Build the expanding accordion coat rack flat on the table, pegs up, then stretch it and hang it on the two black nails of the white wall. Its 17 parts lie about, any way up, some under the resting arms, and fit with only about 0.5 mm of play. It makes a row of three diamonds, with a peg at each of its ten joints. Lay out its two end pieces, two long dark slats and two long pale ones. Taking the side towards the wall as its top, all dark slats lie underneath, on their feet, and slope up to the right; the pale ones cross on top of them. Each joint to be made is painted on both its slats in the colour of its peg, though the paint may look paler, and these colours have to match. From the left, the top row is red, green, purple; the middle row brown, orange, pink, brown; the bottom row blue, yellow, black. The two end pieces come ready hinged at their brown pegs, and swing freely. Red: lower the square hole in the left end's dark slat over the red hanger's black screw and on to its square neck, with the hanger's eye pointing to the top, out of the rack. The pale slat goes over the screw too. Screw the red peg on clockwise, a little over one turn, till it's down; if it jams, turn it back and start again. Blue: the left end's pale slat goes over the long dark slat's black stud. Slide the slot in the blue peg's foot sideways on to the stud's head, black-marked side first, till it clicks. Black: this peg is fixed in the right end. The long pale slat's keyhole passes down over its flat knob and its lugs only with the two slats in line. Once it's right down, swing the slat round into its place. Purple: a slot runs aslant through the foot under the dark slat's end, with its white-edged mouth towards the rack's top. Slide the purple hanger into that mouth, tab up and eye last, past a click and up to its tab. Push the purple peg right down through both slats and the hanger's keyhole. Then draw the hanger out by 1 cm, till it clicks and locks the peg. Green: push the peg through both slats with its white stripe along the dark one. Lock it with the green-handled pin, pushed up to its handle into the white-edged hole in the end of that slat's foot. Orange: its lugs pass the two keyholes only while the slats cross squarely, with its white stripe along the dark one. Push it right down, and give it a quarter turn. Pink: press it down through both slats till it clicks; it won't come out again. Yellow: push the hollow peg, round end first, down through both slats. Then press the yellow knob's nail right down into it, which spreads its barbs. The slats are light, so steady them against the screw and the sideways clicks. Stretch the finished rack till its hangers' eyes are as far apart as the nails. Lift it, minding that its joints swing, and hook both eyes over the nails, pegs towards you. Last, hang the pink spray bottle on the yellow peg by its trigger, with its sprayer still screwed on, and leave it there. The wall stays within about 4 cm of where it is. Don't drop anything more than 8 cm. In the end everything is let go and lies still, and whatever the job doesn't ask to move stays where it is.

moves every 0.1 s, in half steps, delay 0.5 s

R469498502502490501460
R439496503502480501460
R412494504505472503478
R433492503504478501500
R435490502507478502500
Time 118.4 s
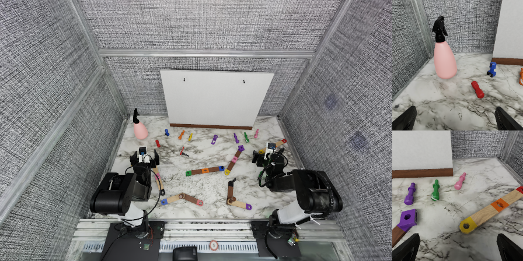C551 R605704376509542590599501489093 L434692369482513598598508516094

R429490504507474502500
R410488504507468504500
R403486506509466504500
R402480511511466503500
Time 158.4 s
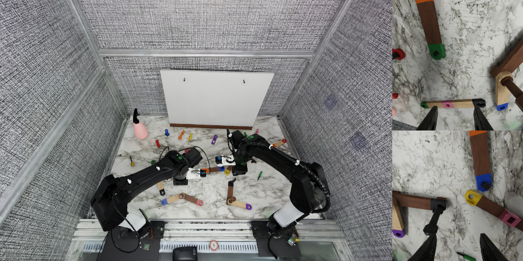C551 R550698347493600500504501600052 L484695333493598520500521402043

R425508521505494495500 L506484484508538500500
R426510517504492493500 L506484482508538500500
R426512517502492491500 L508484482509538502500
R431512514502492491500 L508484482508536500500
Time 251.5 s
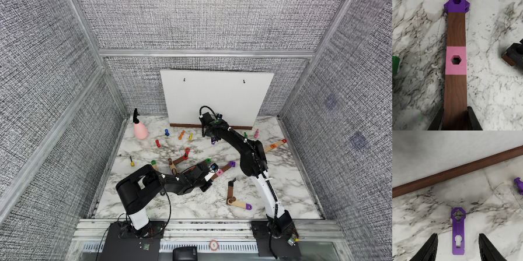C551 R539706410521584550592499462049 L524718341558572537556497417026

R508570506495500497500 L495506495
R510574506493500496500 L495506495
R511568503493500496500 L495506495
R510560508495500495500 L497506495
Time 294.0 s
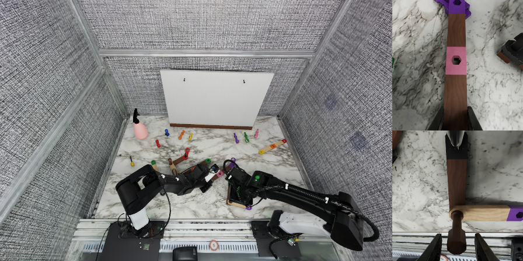C551 R553705307483599500596517479039 L524718340559573535554497416026

L496508507499496504490
L496508507499496504490
L496508507499496504490
L496508507499496504490
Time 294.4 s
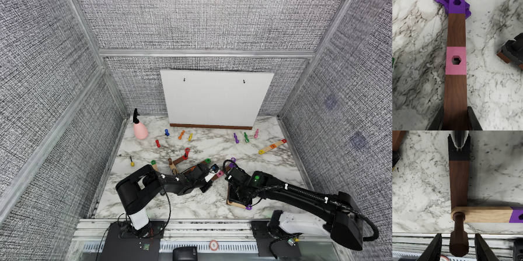C551 R552705308483598500596517479039 L524718340559573535554497416026

L496508507499496504490
L496508507499496504490
L496508507499496504490
R502500500500498500461 L496508507499496504490
R500500500500498500461 L496508507499496504490
R500500500500500500482 L496508507499496504490
R500498500500500500482 L496508507499496504490
R502500500500500500482 L496508507499496504490
L496508507499496504490
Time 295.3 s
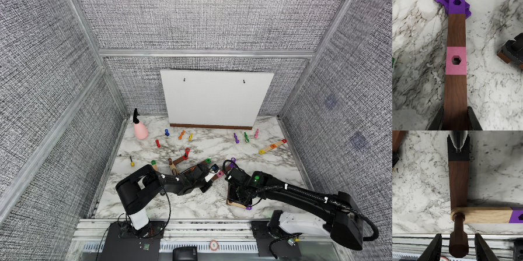C551 R552705308483599500596517479019 L524718340559573535554497416026

L496508507499496504490
L496508507499496504490
L496508507499496504490
L496508507499496504490
L496508507499496504490
L496508507499496504490
L496508507499496504490
L496508507499496504490
L496508507499496504490
L496508507499496504490
L496508507499496504490
L496508507499496504490
R500472500 L496508507499496504490
R500446500 L496508507499496504490
R499408502 L496508507499496504490
R493380506503498503490 L496508507499496504490
R495386503504482501490 L496508507499496504490
R503406497507466496490 L496508507499496504490
R511426493506456490490 L496508507499496504490
R509432496507450488490 L496508507499496504490
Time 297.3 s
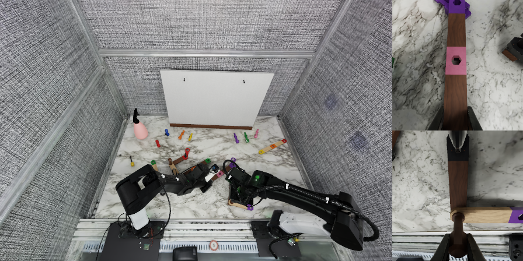C551 R553700307485599499597515479020 L524718340559573535554497416026

R504428499508448490490 L496508507499496504490
R502428500510446489490 L496508507499496504490
R502432500513446495490 L496508507499496504490
R502434500516448500490 L496508507499496504490
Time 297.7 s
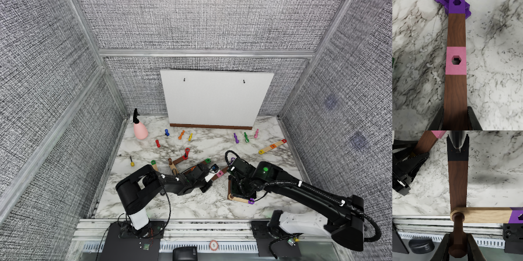C551 R552684308483599501598517490020 L524718340559573535554497416026

R506438507520450507490 L496508507499496504490
R505436513526452512490 L496508507499496504490
R510436522531454515490 L496508507499496504490
R512434530533454514490 L496508507499496504490
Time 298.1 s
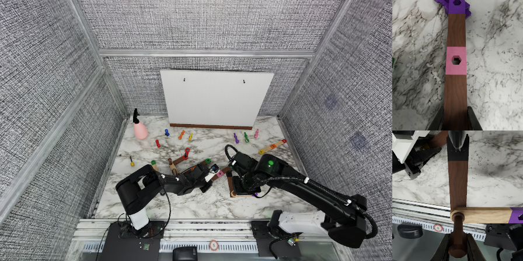C551 R552674309486599502598513515020 L524718340559573535554497416026

R515440542533454508490 L496508507499496504490
R516448547534450504490 L496508507499496504490
R520458553532448498490 L496508507499496504490
R522466554531446494490 L496508507499496504490
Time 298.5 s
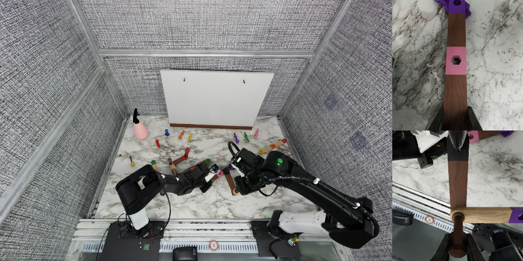C551 R554668310484599506592513536020 L524718340559573535554497416026

R520468555529446491490 L496508507499496504490
R519472557528444489490 L496508507499496504490
R519476559525444485490 L496508507499496504490
R519482559523444484490 L496508507499496504490
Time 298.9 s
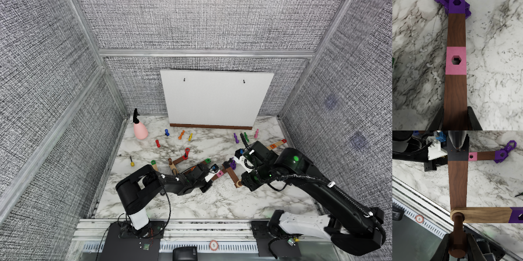C551 R558662317480597515582508557020 L524718340559573535554497416026

R520482561522444482490 L496508507499496504490
R520484561520444482490 L496508507499496504490
R520488561518444483490 L496508507499496504490
R520494561514444482490 L496508507499496504490
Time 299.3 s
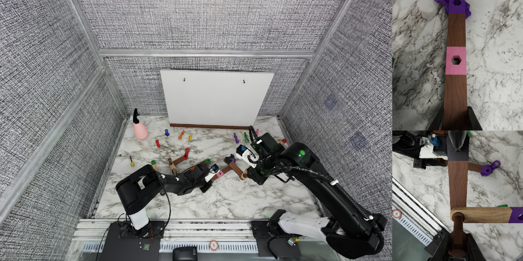C551 R564659326484596521567495574020 L524718340559573535554497416026

R515506558510444481490 L496508507499496504490
R512512555504444483490 L496508507499496504490
R508522547500446484490 L496508507499496504490
R506526540496448485490 L496508507499496504490
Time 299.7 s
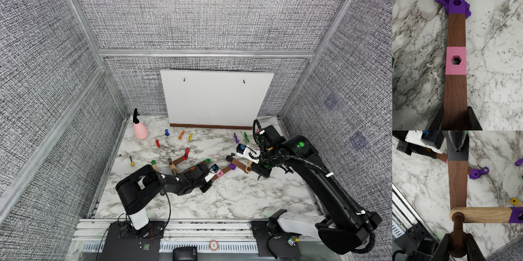C551 R569660334490597523546484587020 L524718340559573535554497416026

R500532531493448487490 L496508507499496504490
R498538523487450489490 L496508507499496504490
R496544517485450489490 L496508507499496504490
R494550510481450488490 L496508507499496504490
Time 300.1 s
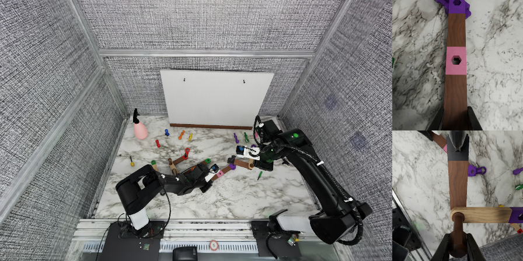C551 R572664340495598519524482595020 L524718340559573535554497416026

R493556506485448491490 L496508507499496502490
R493558506490448494490 L496508507499496504490
R493560506495446497490 L496508507499496504490
R490560511498446500490 L496508507499496504490
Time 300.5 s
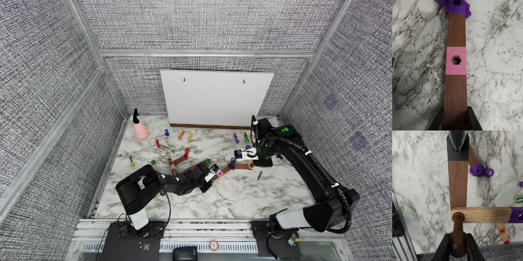C551 R572671344501599511496489599020 L524718340559573535554497416026

R489562513499444502490 L496508507499496504490
R487560514500446502490 L496508507499496502490
R487542514500458502490 L496508507499496504490
R486536516503474503490 L496508507499496504490
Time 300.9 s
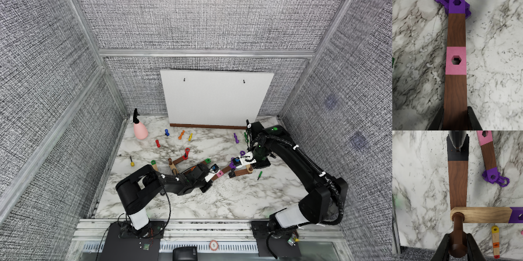C551 R573681343505600504472498596020 L524718340559573535554497416026

R485532514501484504490 L496508507499496504490
R488536509501492504490 L496508507499496504490
R487532507499494504490 L496508507499496504490
R487526507 L496508507499496502490
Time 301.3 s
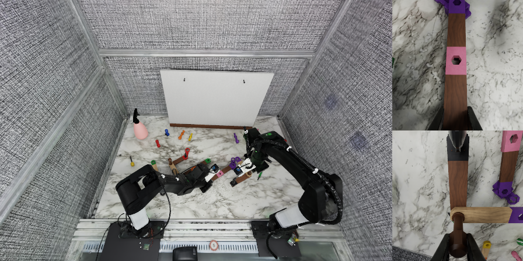C551 R572691343506600503450500586020 L524718340559573535554497416026

R487520507 L496508507499496502490
R489520505 L496508507499496504490
R488520503 L496508507499496504490
R488522503 L496508507499496504490
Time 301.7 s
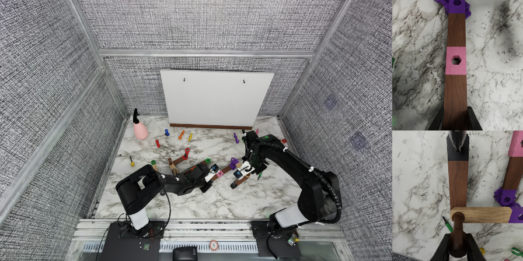C551 R572696344505600504445499584020 L524718340559573535554497416026

R488516503 L496508507499496504490
R488510503 L496508507499496504490
R488504503 L496508507499496504490
R490504501 L496508507499496504490
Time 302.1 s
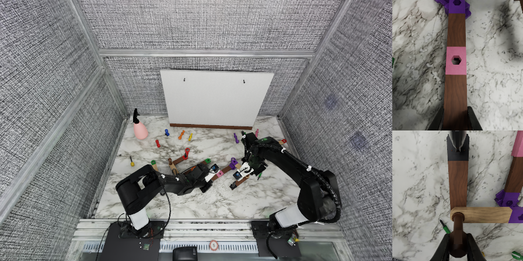C551 R572699344505600505444499583020 L524718340559573535554497416026

R489502499 L496508507499496504490
R490498501 L496508507499496502490
R492496500 L496508507499496502490
R496496501 L496508507499496504490
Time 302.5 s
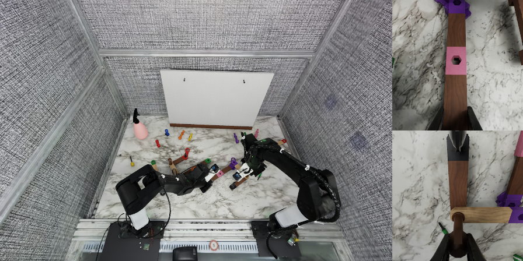C551 R571700345505600505444498583020 L524718340559573535554497416026

R497496503 L496508507499496504490
R499496502 L496508507499496504490
R499496502 L496508507499496502490
L496508507499496502490
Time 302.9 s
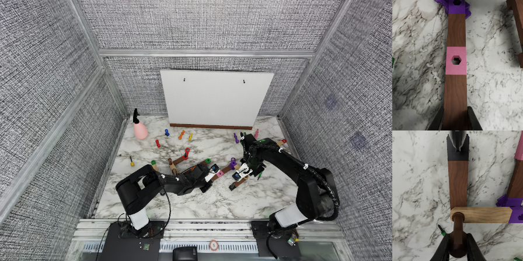C551 R571701344504600504444499583020 L524718340559573535554497416026

L496508507499496504490
L496508507499496504490
L496508507499496504490
R505502495498502500490 L496508507499496504490
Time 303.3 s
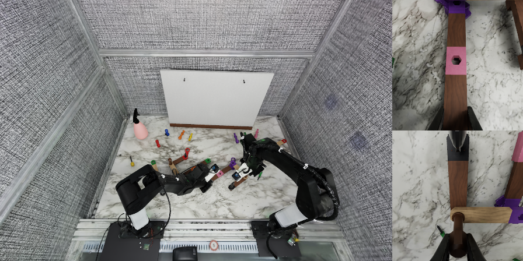C551 R570701345503600504444498583020 L524718340559573535554497416026

R506504490496504501490 L496508507499496502490
R507506488496504501490 L496508507499496502490
R509510485494506501490 L496508507499496504490
R507516486496504501490 L496508507499496504490
R507522486496504501490 L496508507499496504490
R508520490 L496508507499496504490
R505516497 L496508507499496502490
R504516499 L496508507499496502490
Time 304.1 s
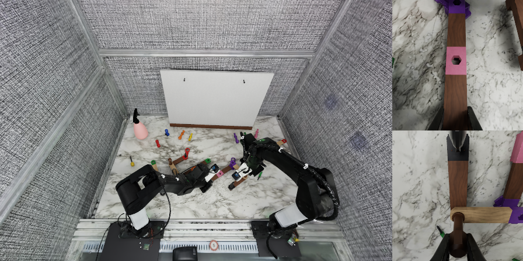C551 R570701345502600504444498583020 L524718340559573535554497416026

R506516499 L496508507499496504490
R507514496 L496508507499496504490
R505512497 L496508507499496504490
R507510496 L496508507499496502490
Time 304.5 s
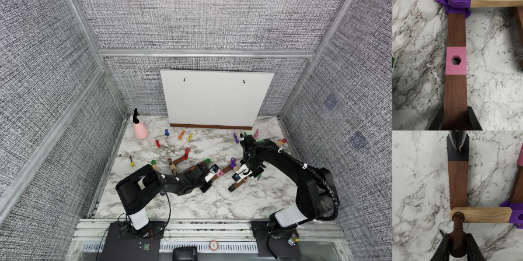C551 R570702343502600502444500583020 L524718340559573535554497416026

R507510496 L496508507499496504490
R507510496 L496508507499496504490
R505508497 L496508507499496504490
R502504500 L496508507
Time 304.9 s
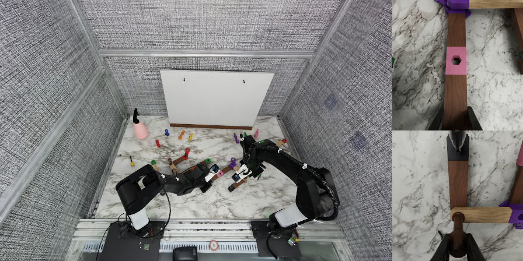C551 R570703344502600502444499583020 L524718340559573535554497416026

L496508507499496504490
L496508507499496502490
L496508507499496504490
L496508507499496504490
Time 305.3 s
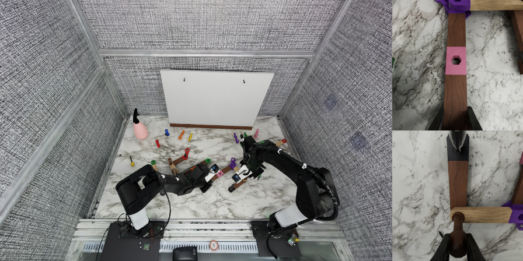C551 R570704343502600502445500583020 L524718340559573535554497416026

L496508507499496502490
L496508507499496502490
R504500499 L496508507499496504490
R506500500 L496508507499496504490
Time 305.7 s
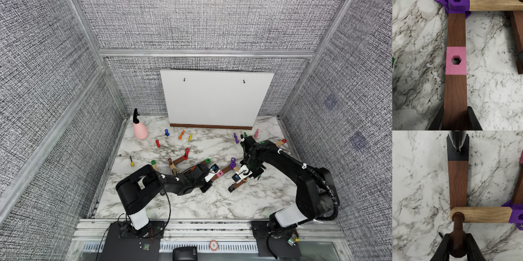C551 R570704343502600502445499584020 L524718340559573535554497416026

R508502500 L496508507499496504490
R508502500 L496508507
R506500499 L496508507
R504500499 L496508507499496502490
L496508507499496504490
L496508507499496504490
L496508507499496502490
L496508507499496504490
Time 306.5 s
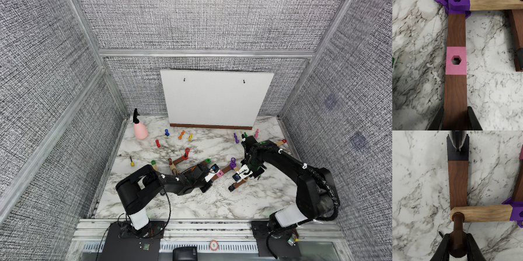C551 R571704344501600503447499585020 L524718340559573535554497416026

L496508507
L496508507
L496508507499496504490
L496508507
L496508507
L496508507
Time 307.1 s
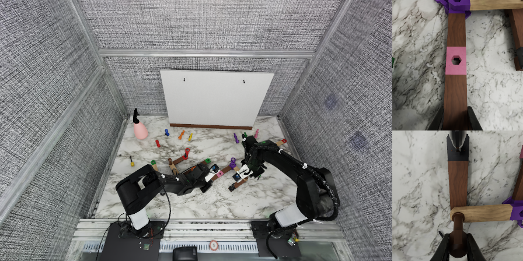C551 R571704344501600503446499584020 L524718340559573535554497416026

L496508507499496502490
R501500498498500499526 L496508507499496504490
R501500498498500499526 L496508507499496504490
R500500500500500498522 L496508507499496504490
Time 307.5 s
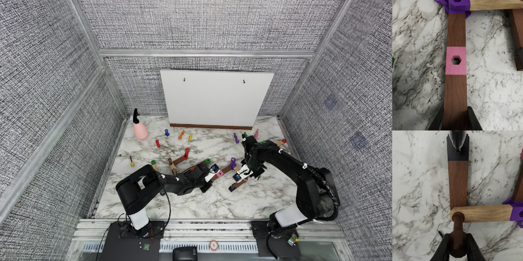C551 R571704344501600503445499584020 L524718340559573535554497416026

R498496507 L496508507
R496496509 L496508507
R496496509 L496508507499496504490
R496496509 L496508507499496502490
R496496509 L496508507
R496496509 L496508507499496504490
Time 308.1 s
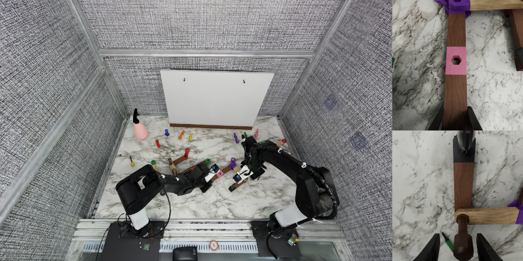C551 R572705343503600500445502584044 L524718340559573535554497416026

R498496507 L496508507
R498496507 L496508507
R499496504 L496508507
L496508507
L496508507499496502490
L496508507
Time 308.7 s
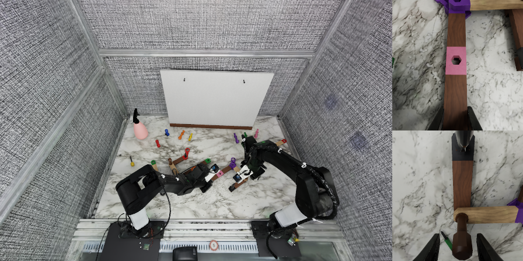C551 R572705343503600501445501584044 L524718340559573535554497416026

L496508507499496504490
R500470498 L496508507
R500444498 L496508507
R502424500500504502500 L496508507
